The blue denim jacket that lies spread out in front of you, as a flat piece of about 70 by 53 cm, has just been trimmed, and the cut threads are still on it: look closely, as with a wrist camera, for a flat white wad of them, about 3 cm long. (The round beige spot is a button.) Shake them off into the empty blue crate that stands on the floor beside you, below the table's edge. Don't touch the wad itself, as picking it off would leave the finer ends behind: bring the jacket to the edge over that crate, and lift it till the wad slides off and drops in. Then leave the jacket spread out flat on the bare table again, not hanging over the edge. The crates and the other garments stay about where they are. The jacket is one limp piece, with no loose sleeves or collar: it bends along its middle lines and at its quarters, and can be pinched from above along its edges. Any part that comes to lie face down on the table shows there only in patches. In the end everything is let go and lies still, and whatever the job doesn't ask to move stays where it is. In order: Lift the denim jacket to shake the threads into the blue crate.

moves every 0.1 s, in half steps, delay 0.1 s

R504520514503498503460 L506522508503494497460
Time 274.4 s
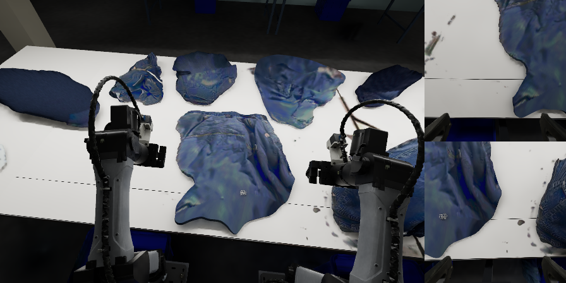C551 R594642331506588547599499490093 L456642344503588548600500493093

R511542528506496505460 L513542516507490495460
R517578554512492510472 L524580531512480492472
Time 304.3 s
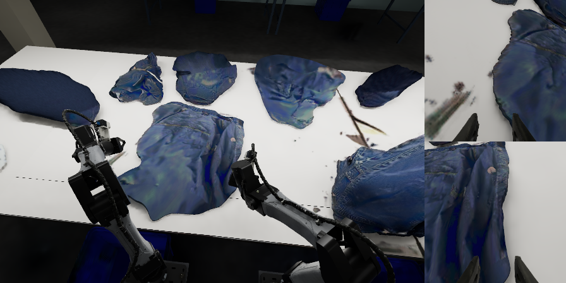C551 R536685359497563577597521486037 L404686393512563577595470509037

L496502505
L499506502
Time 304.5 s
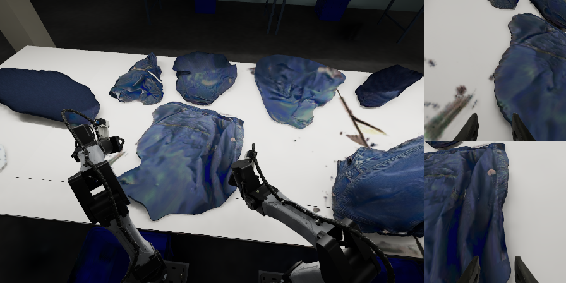C551 R536684359498562578596522485037 L403685394512562578595471508037

L500508500
L498508499
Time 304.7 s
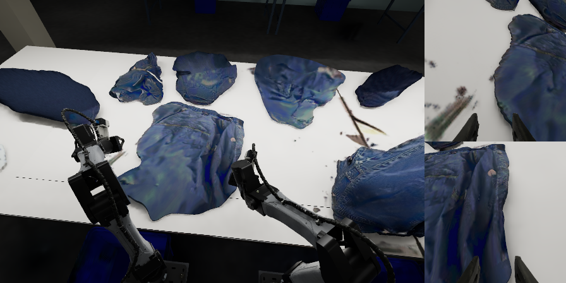C551 R536684359497562578596522485037 L403685394511562578596472509037

L500508500
L501508498
L501510498
L501510498
L501510498
L501510498
L501508498
L501510498
L501508498
L501506498
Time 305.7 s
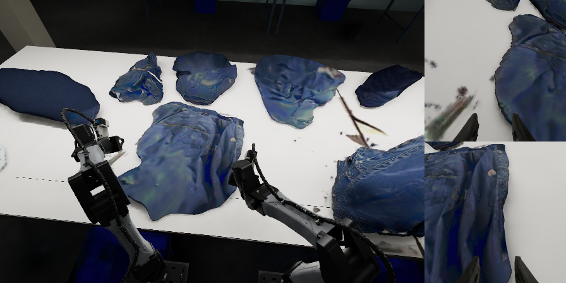C551 R536684359497562578596522485037 L403685394511562578596472509037

hold
hold
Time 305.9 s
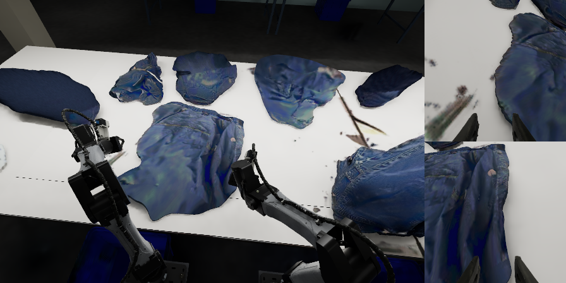C551 R536684359497562578596522485037 L403686394511562577595472509037

hold
hold
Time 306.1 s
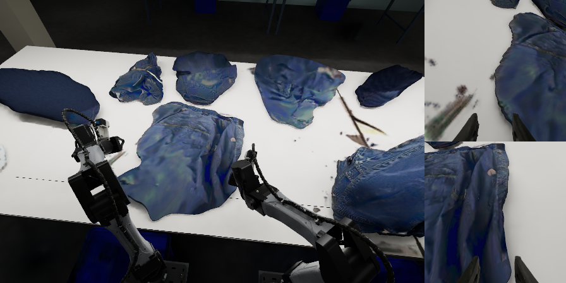C551 R536685359498562578596522485037 L403686394511562577595471509037

hold
hold
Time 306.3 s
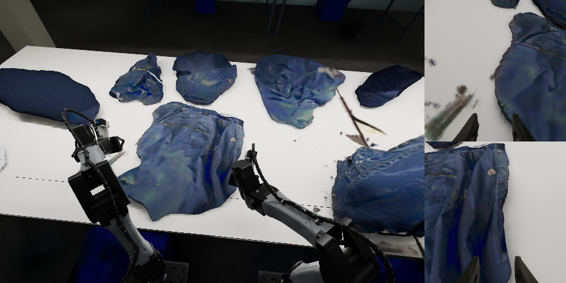C551 R536685359497562578596522485037 L403686394511562577595471509037

hold
hold
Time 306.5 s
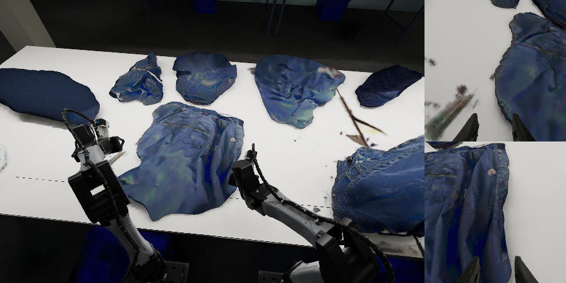C551 R536685359497563578596522485037 L403686394511562577595471509037

hold
hold
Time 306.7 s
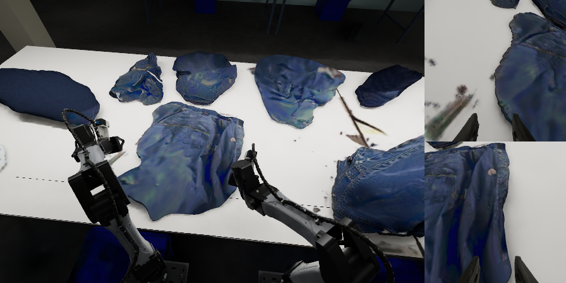C551 R536685359497563578596522486037 L403686394511562577595471509037

hold
hold
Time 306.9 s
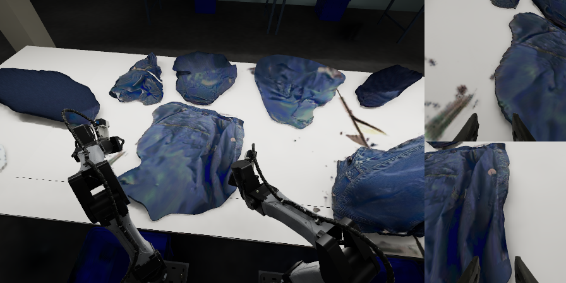C551 R536685359497563578596522486037 L403686394511562577595471509037

hold
hold
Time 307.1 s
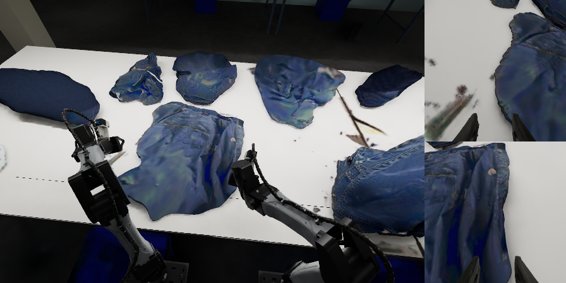C551 R536685359497563578596522486037 L403686394511562577595471509037

done
